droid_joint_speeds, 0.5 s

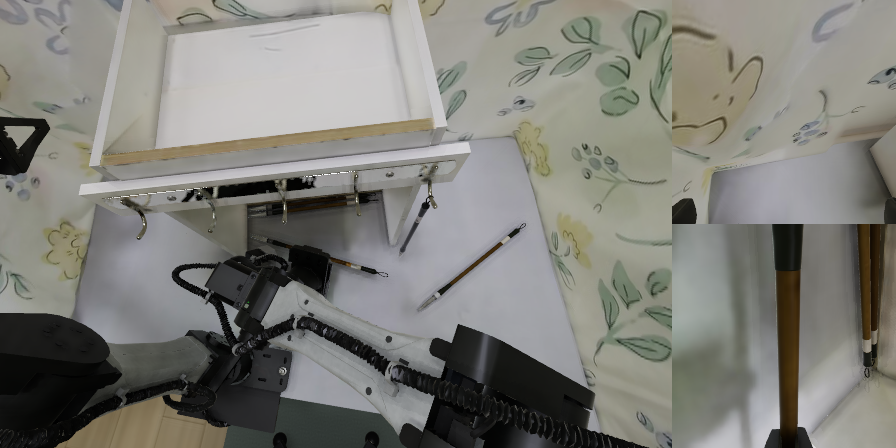R joints 73 113 78 -51 38 -10, 204 96 54, 60 -14 -79, 78 -8 62, 7. L joints 64 91 96 -61 48 47, 276 504 307, 83 1 -55, 1 -100 0, 94. Camera 89 12 614, 31 12 -94, 15 -99 -7

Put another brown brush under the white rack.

[-0.23, -0.14, -0.54, 1.30, -0.17, -1.09, 1.00, 0.00, 0.00, 0.00, 0.00, 0.00, 0.00, 0.00]
